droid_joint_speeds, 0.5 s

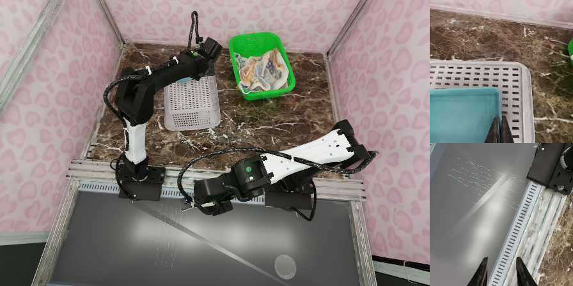R joints 110 81 70 -51 0 -3, -113 18 184, -17 43 -89, 92 38 2, 31. L joints -34 112 94 -37 -29 -36, 457 93 144, 65 14 -75, 20 -98 -1, 5. Camera -191 -17 862, 38 3 -92, 7 -100 0

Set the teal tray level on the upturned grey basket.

[0.66, -0.07, -0.24, 0.14, -0.16, -0.27, 0.38, 0.00, 0.00, -0.01, 0.01, 0.02, 0.01, 0.59]
